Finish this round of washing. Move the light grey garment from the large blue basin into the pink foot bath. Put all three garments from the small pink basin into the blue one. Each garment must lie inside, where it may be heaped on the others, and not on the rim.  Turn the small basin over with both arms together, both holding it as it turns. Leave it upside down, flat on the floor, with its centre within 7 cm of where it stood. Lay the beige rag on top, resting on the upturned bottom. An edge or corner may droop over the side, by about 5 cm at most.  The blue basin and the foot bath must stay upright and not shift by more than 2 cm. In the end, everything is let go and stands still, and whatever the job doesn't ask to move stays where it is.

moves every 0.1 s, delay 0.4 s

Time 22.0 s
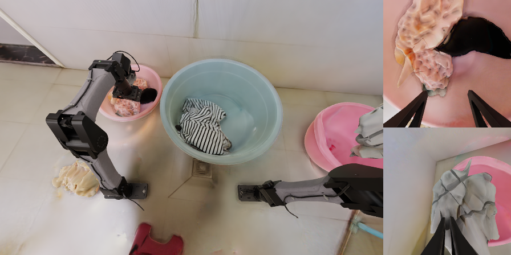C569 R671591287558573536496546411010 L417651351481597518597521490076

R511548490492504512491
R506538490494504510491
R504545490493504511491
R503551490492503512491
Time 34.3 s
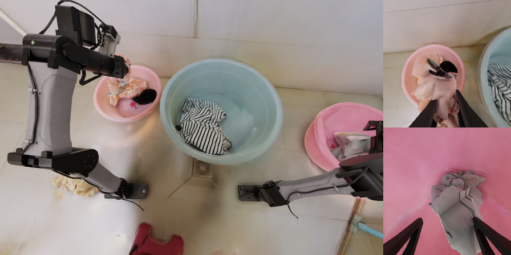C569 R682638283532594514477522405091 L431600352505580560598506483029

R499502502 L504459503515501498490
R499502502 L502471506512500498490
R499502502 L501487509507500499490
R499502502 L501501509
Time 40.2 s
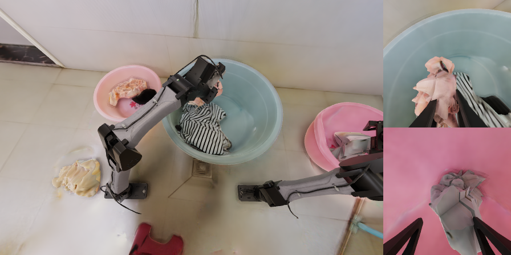C569 R682638283532594514477521405091 L524628346547572550569505428029

R499502503 L517511504
R499502503 L514514502500501501490
R499502503 L512518502499501502490
R499502502 L513524501498501502490
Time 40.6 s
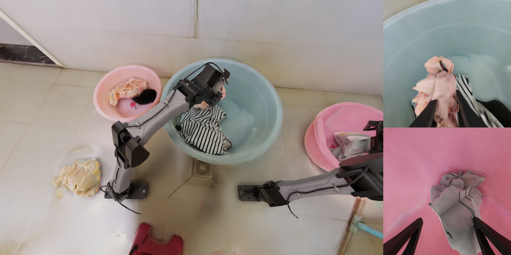C569 R682638283532594514477521405091 L529637346547574548567505426029

R499502502 L513528499497501503490
R499502502 L510526498497501503490
R499502503 L508526498497501504490
R499502503 L507525497497501504490
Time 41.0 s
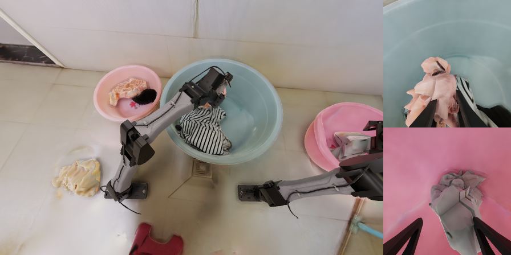C569 R682638283532594513477521405091 L533641347547574548567505426029

R499502503 L506524496496501504490
R499502502 L506526495496501504490
R499502502 L506528494495502504490
R499501503 L506529493495502504490
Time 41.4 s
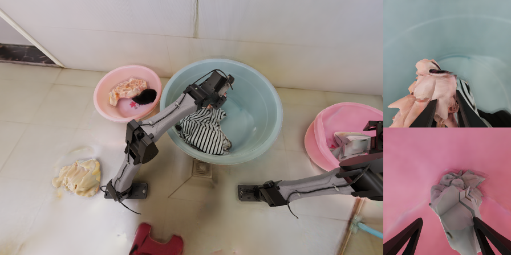C569 R682638283532594513477521405091 L536645348547574547566505425029

R499501503 L507531493495502505490
R499501503 L507532492495502505490
R499502502 L506531492494502505540
R499502502 L504529490494502505540
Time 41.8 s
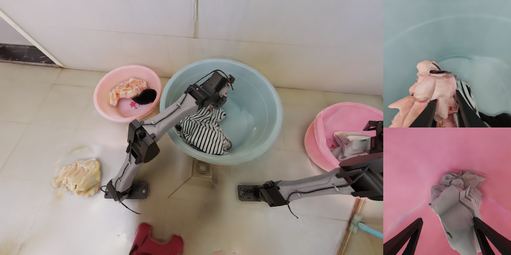C569 R682638283532594513477521405091 L536646349547574548566506425029

R499501503 L502530489493502505540
R499501503 L496525490493501506526
R499502503 L494522491493501506520
R499502502 L493521491493501506508
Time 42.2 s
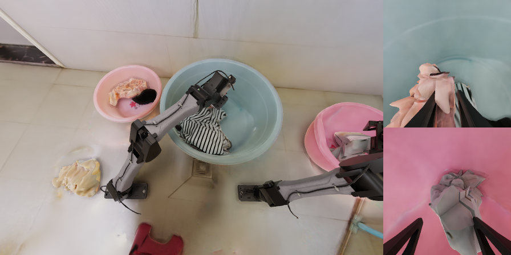C569 R682638283532594513477521405091 L539647350548573549566506425051

R499501503 L493517492494501505500
R499501503 L494509493495500504500
R499502503 L495503495497500503500
R499501502 L496501497
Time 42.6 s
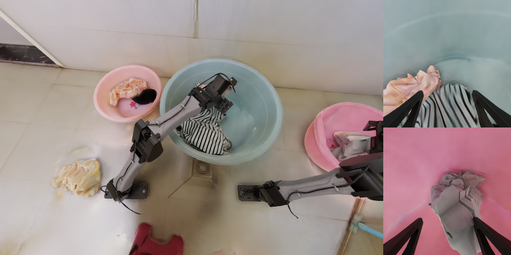C569 R682638283532594513477521405091 L540651349548574547565506424091

R499501502 L498501498
R499502502
R499502503
R499501503
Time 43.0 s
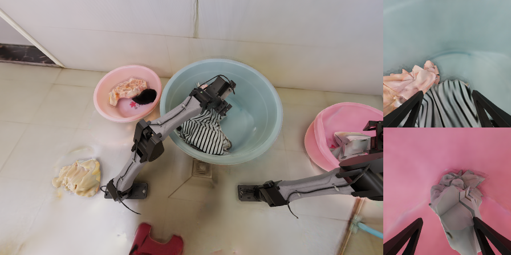C569 R682638283532594513477521405091 L539654347545578544565505424091

R499501503 L501498501
R499502503
R499501503
R499501503
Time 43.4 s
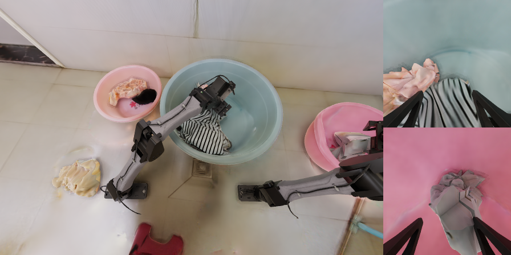C569 R682638283532594513477521405091 L538655347544579543565505424091

R499501502
R496489501502500499500 L495490496
R493476500503500498500 L490479491
R488455497504500495500 L478462485
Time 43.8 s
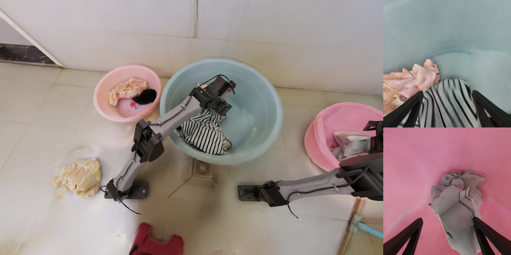C569 R682638283532594513477521405091 L538654347545578543565505424091

R484434495505500493500 L467445479
R480414496507497488500 L455429480503500501500
R486418498508497486500 L465437488504500499500
R484409498508495482500 L457446490504500501500
R489425500507495483500 L464473495501500504500
R487431504506491483500 L456484496500500507500
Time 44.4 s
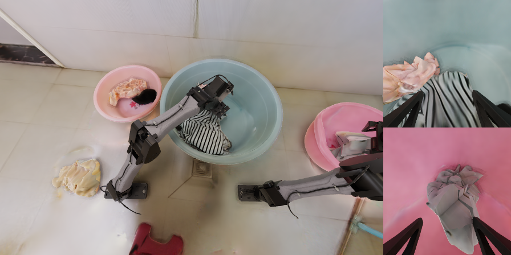C569 R679636282527595512476519405091 L533650343542581541565505424091

R482436506504486482500 L453480498501500507500
R478433509503482481500 L447474496502500507500
R484436508504485481500 L457471497503501504500
R485440508504485481500 L457470497504501504500
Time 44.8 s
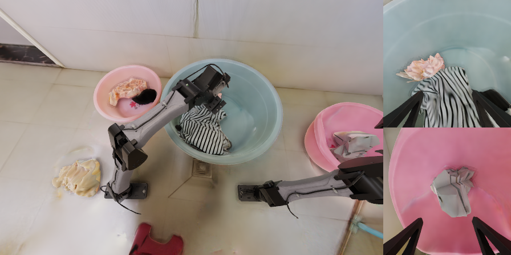C569 R675623280530594515477522405091 L526636340543579544565506425091

R485446508504484481500 L455475496503502506500
R482448510503481481500 L448478495502501507500
R485452507504484482500 L457481495502501506500
R485455507504484482500 L455479494502501506500
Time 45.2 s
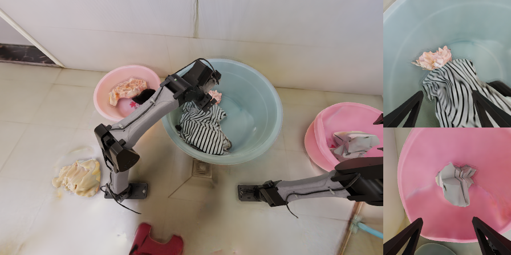C569 R669617282531594517489521403091 L514632341538581544566509425091

R484457507503483483500 L454478493502502506500
R482456511503481482500 L447477493502502508500
R487456510504484482500 L456480494502501506500
R484456508504484482500 L457480492502502506500
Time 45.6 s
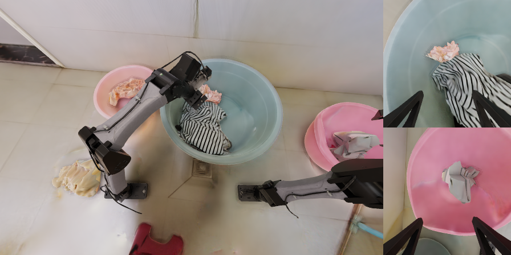C569 R664613284533593520503520402091 L504628342534582545566513426091

R482456508505483482500 L455481491502502507500
R478456509505481482500 L448480491501502508500
R485457508506485483500 L456482492501501506500
R483456508506484482500 L456483492501501506500
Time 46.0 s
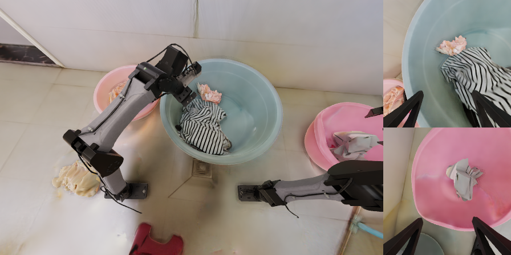C569 R659611286532592522517517403091 L493623343530583546566517427091

R479458508507483483500 L456483493502502506500
R472457510507481482500 L449482494502502507500
R480456508508485483500 L458482494502501505500
R479456508509484482500 L459487495501502505495
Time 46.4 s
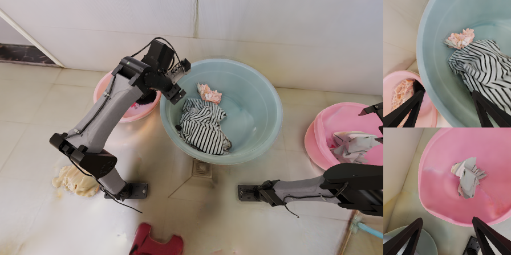C569 R653608287532591525531515406091 L481620344525585547565521427091

R477458508509484483500 L459490497501502505495
R469458509510481483500 L453491500501502506494
R478457509511485483500 L461490498502501505500
R477457508511485483500 L463493499501502504500
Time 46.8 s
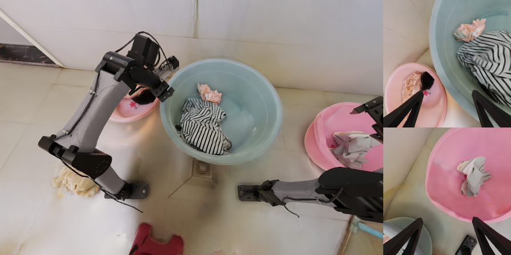C569 R646606289532591528544512411091 L469618346520586547565524428090

R476458509511484483500 L464497501501502504500
R469459511511481483500 L458500504500502505500
R478460508512485484500 L464500502500501504500
R478459507513485484500 L466504503499502505500
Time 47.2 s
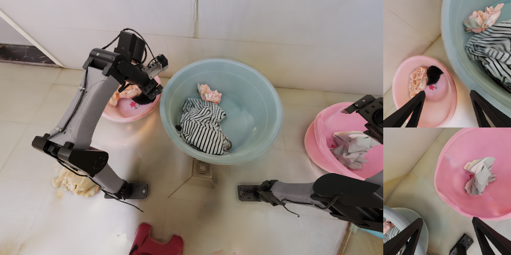C569 R638604290530590533556511418091 L457619349515587547565527429084

R475460507513484484500 L467509505499502505500
R468459510513481484500 L462513509498502505500
R477459509513485485500 L468513508498501504500
R479459508513486485500 L468515510498501505500
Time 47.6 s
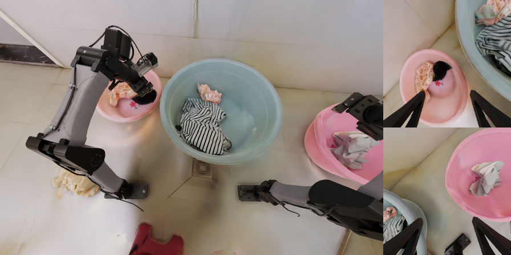C569 R630602292528588537567509427091 L446619352511587548566530431084

R477461507513486486500 L468512512499502505500
R470460507513483485500 L462512515499501505500
R478461503513487486500 L468507513500501504500
R483462501513489487500 L467506513500501504500
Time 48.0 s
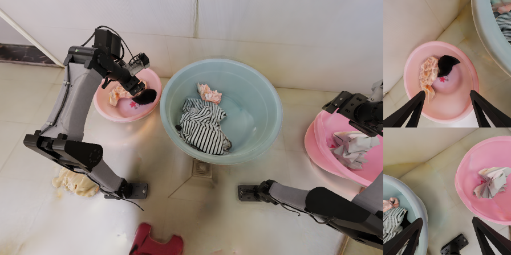C569 R622600295526587542577507437091 L436622355507588546565531431084

R486465500513491488500 L467506513501502505500
R483465501512490488500 L461508515500501505500
R488465500512492488500 L467508510500500504500
R495466498512495489500 L468511510499501505500
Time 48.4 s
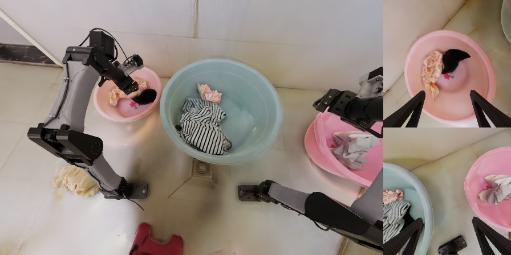C569 R614598298522585547586506449091 L426627359503590544565531431084

R501466496513497489500 L468514510498502505500
R502466496513498489500 L463517513498502506500
R502466497513498489500 L467515508498501505500
R502466497513498490500 L469517505497501505500
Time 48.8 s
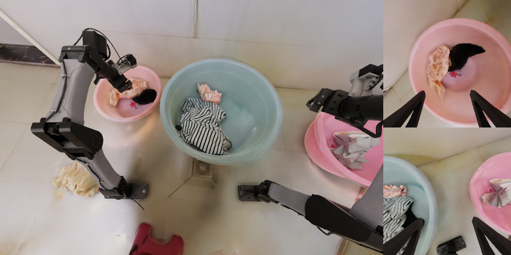C569 R609597299519585549590505456091 L417630364500590543565533432084

R502469499513498491500 L473515505497502505500
R502474502511499493500 L473516506497503505500
R503481505508500495500 L472517504496502504500
R503490506505500497500 L476513500496501504500
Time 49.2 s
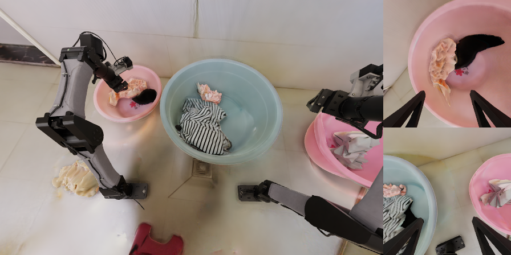C569 R609596298521584550590504457091 L408637367497591540564533431084

R502497505 L481510498497502504500
R501500503 L485509496496502503500
R500502501 L486509496496502503500
R500503500 L485511496496501503500
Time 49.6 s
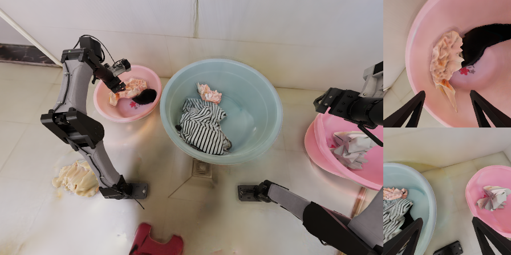C569 R609590297525578557591501458091 L403642370496592538563532429084

R500503500 L485512493495501503500
R500503500 L485510493495501503500
R500503500 L485511493495501503500
R500503500 L486509493496501503500
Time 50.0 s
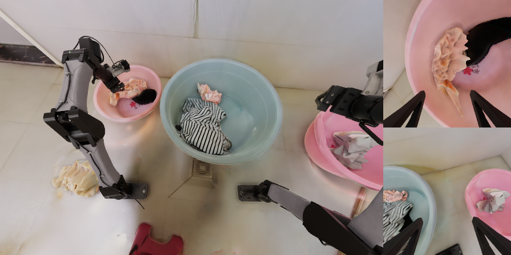C569 R609589298526576559591501458091 L400644372495592538562532428084

R500503500 L488506492496500503500
R500503500 L489504492497500503500
R500503500 L490504492497500502500
R500503500 L490504492497500502500
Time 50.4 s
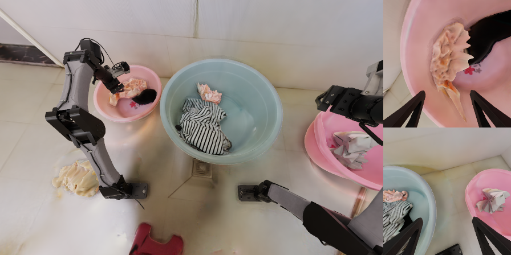C569 R609589298526576559591501458091 L399647372495593536561531427084

R500503500 L490504492497500502500
R500502500 L491504493497500502500
L495504493497500502500
L499503494
L501502495
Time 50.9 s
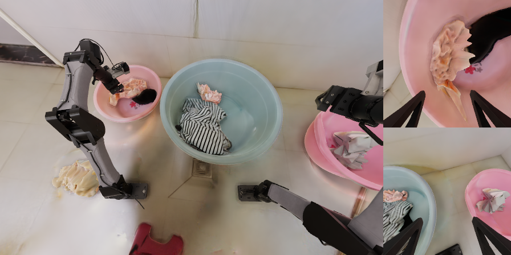C569 R609589298526576559591501458091 L398647372495593536561532427084

L502498498
L502496499
L502496500
L502496501
